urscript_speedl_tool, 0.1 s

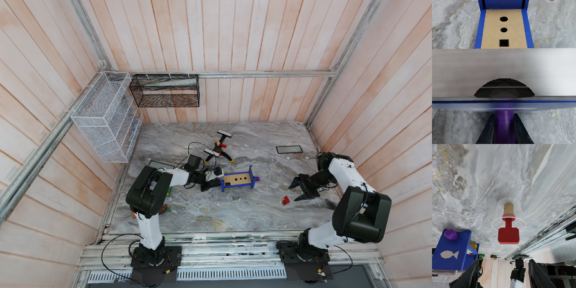R 347 773 338, -51 86 -7, 19 3 -98, 53. L 6 853 431, 79 60 8, 11 -1 -99, 20. Camera 880, 0 78 63, 100 0 0

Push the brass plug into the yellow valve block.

speedl(in_tool([0.000, 0.001, 0.009, -0.04, 0.02, 0.01]), a=5) # right
rq_move(105) # right
speedl(in_tool([0.000, 0.000, 0.000, 0.00, 0.00, 0.00]), a=5) # left
rq_move(237) # left
